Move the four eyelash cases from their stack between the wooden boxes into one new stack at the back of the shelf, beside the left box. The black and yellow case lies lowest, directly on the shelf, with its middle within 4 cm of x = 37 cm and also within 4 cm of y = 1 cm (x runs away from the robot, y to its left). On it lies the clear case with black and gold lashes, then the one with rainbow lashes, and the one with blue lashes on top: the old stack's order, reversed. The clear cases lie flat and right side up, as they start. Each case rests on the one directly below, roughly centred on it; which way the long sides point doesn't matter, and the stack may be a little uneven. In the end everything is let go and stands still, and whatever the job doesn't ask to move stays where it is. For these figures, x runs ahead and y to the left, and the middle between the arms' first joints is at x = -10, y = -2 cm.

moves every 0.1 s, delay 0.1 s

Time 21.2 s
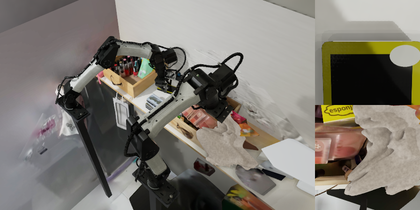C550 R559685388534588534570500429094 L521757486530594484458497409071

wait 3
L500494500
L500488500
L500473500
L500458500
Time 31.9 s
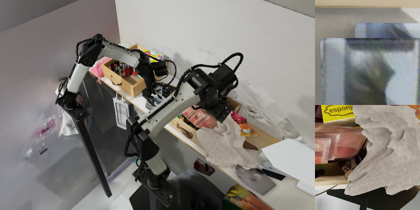C550 R559685388534588534570500429094 L505750454524594475434497425058

L505467510
L511469524500495498490
L511479536500492499490
L508491541500489501490
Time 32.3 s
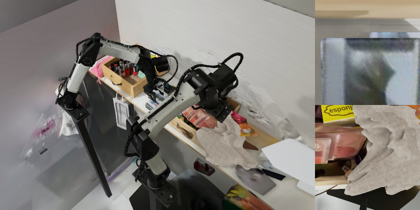C550 R559685388534588534570500429094 L508742457526593476435499424058

L508503544499488503490
L509514541499488504490
L510522539498488505490
L506523529498490506490
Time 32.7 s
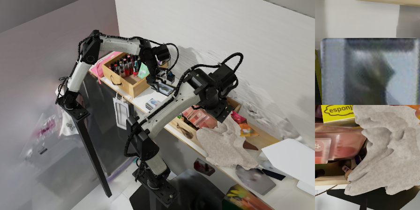C550 R559685388534588534570500429094 L512738470532593480443501418058

L506520525499491505490
L506517522499492504490
L506516522499492503490
L505518523499491504490
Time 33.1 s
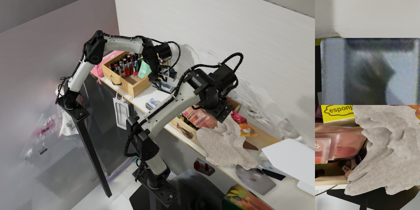C550 R559685388534588534570500429094 L514740477532593481449500414058

L503519521499492504490
L503518517499493504490
L503517515499495504490
L504516515499495503490
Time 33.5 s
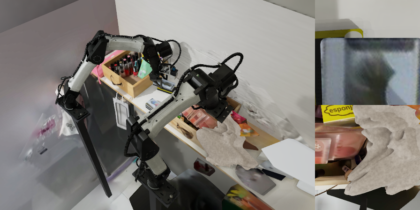C550 R559685388534588534570500429094 L515741481532593482453499412058

L503517516499496503490
L502518516499496504490
L502517513499496504490
L501516510499497503490
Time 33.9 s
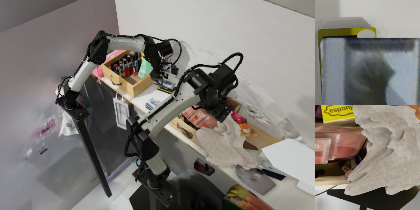C550 R559685388534588534570500429094 L516742484533593483455500411058

L499516507499497504490
L499515507499497504490
L499515507499497504490
L499515507499497503490
L499514506499498503490
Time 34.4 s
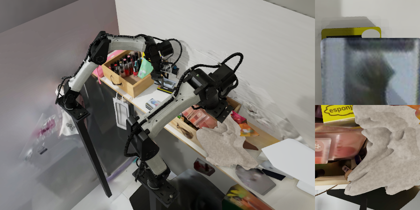C550 R559685388534588534570500429094 L516743484532593483455499411058

L499509504
L500504502
hold
L501498500
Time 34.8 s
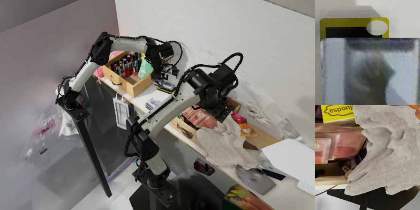C550 R559685388534588534570500429094 L515746486530594483457497410058

hold
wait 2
L507502500
L515505501
L517515501
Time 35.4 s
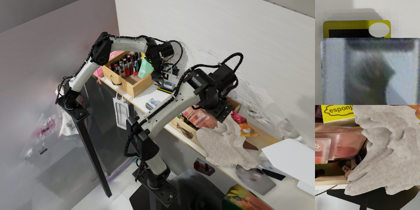C550 R559685388534588534570500429094 L517746486530594483457498410058

L513526499
L505527497
L504521497
L505511498
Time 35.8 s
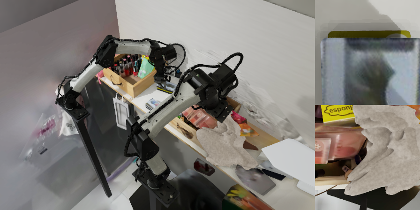C550 R559685388534588534570500429094 L519752487528594482458496410058

L505507498
L503507497
L502507496
L501507496
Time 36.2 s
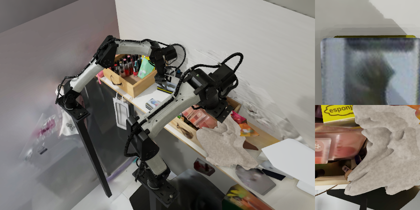C550 R559685388534588534570500429094 L520752488530594483458497410058

L501507497
L501506498500500500522
L501503498501500500522
L500503498500500500515
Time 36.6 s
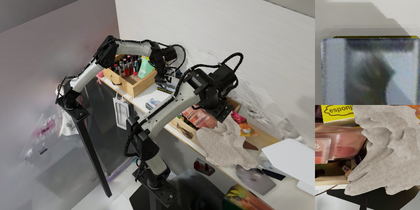C550 R559685388534588534570500429094 L520753488530594483458497409072

L499503497
L500500498
L501499498
L501492499
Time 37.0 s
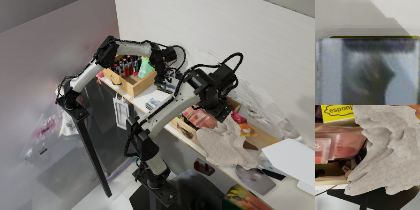C550 R559685388534588534570500429094 L520755487530594483458497409079

L500485500
L499468499
L499451498
L487442485500506500506
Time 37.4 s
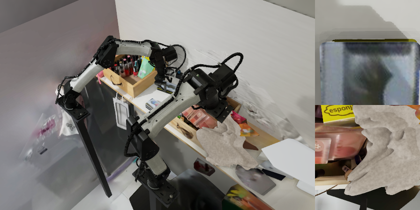C550 R559685388534588534570500429094 L522749487531594483458498409079

L473442470500511501506
L462450461500514503507
L461450459500516500500
L465453463500515498500
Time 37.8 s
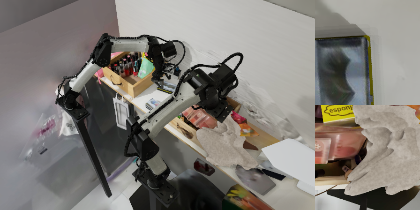C550 R559685388534588534570500429094 L515739478527594481450497414088

L474465476500511498500
L476471478499510498500
L477474479499510498500
L476474477498510498500
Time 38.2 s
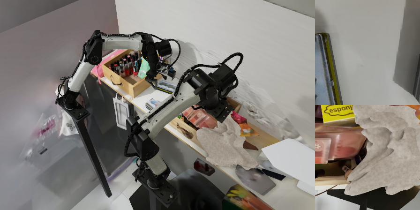C550 R559685388534588534570500429094 L509734472525595480443497418088

L480470477499510497500
L482470480498509497500
L484475484498507497500
L484478486498506498500
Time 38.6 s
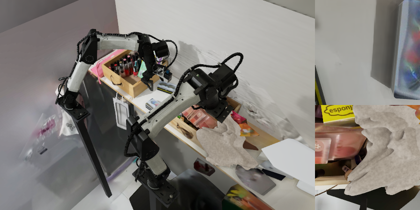C550 R559685388534588534570500429094 L506731467524595478438498421088

L485480487498505498500
L486478487498505498500
L486477487498505497500
L486477488498504497500
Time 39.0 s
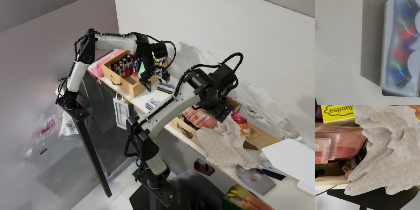C550 R559685388534588534570500429094 L503730464523595478437497423088

L486478488498504497500
L489479490498504497500
L491480492498503497500
L492481494498503497500
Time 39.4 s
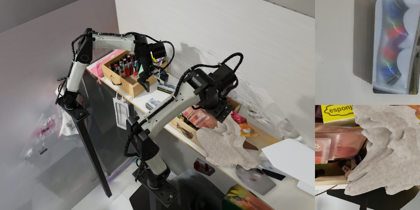C550 R559685388534588534570500429094 L502729463523595477436497423088

L493481494498503497500
L493481494498503497500
L493481494498503497500
L493484495498503498500
L494490496
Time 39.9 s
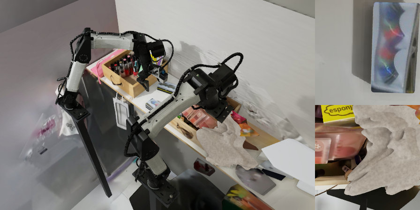C550 R559685388534588534570500429094 L501726462525594477435498424088

L496498498
L498502500
L500502501
L501502501
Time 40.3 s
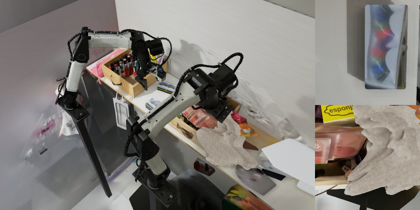C550 R559685388534588534570500429094 L500724461524594475433497426088

L501502501
L502501501
L502501501
L501501501
L501502501
L501501501
L501501501
L501501501
L502501501
L501501501
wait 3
L503505495
L505510491
L509521483
L511532475
L510533478
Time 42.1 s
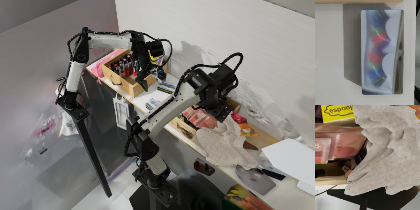C550 R559685388534588534570500429094 L500725458524594474432497427088

L511539483
L512542489502497499500
L511544491502497499500
L510536494502497499500
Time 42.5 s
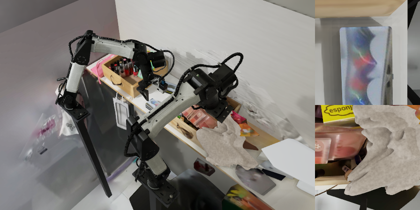C550 R559685388534588534570500429094 L502735451522594473431495427088

L509531498502498498500
L508527501502498498500
L506527502502498499500
L504527501502498500500
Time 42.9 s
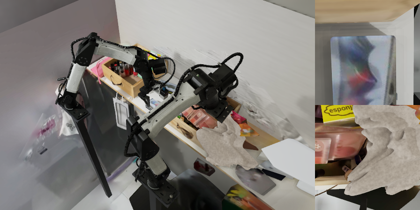C550 R559685388534588534570500429094 L503742449523593473431496427088

L503525501502498500500
L502522501
L502520501
L501520500
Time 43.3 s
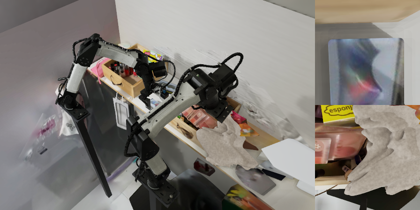C550 R559685388534588534570500429094 L504747449524593473432496427088

L500521501
L500522501502498501500
L500519501502498501500
L500516501502498501500
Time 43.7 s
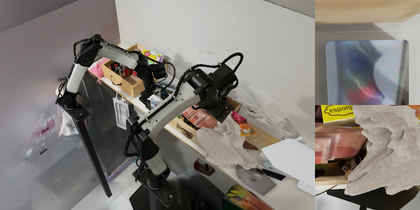C550 R559685388534588534570500429094 L504749449524593473432497427088

L499513501
L499512501
L498511501
L499507501
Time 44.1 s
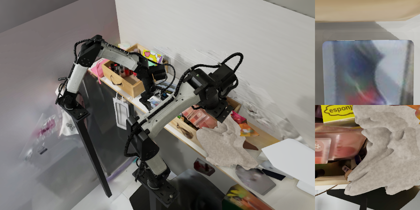C550 R559685388534588534570500429094 L504752449524594474432497427088

L500502501
hold
hold
hold
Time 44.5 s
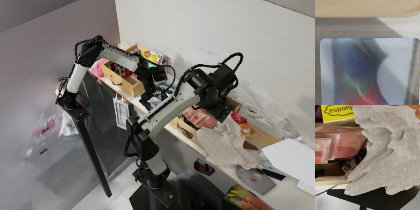C550 R559685388534588534570500429094 L504753449524594475433498426088

L500499499500500500460
L500499499500500500460
L500499500500500500477
L500499500500500500488
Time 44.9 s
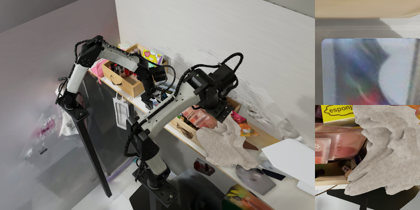C550 R559685388534588534570500429094 L504753449524594476433498426058

L500499500499500500488
L500499500500500500488
L500493500
L500486500
L501472505
L504457510500499499490
L509458524500495499490
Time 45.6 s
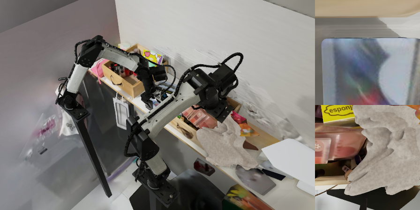C550 R559685388534588534570500429094 L504751449523594475433497426058

L510466536500492499490
L508477547499489500490
L503488537499492502490
L503497534499492503490
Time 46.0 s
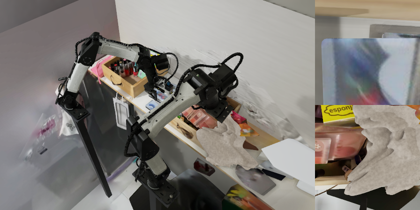C550 R559685388534588534570500429094 L509741459529593478439500421058

L505501534499492503490
L509500540499491502490
L508498536499492501490
L506497535499491500490
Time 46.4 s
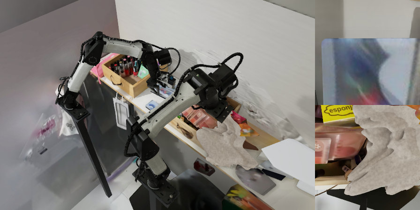C550 R559685388534588534570500429094 L512743469528594480446498416058

L504497528499493501490
L506497525499493501490
L506497524500494500490
L503498522500494501490
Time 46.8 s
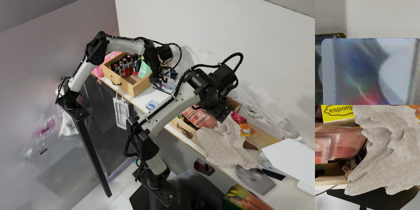C550 R559685388534588534570500429094 L514743478530594482452498412058

L500497518500495501490
L501497516500496501490
L501497515
L501497515
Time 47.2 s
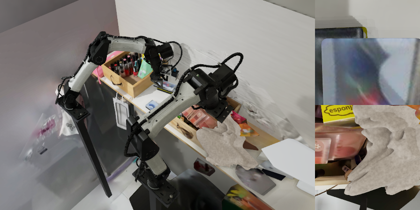C550 R559685388534588534570500429094 L515744482530594483455498411058

L501497516
L500497516
L500497513
L498497510
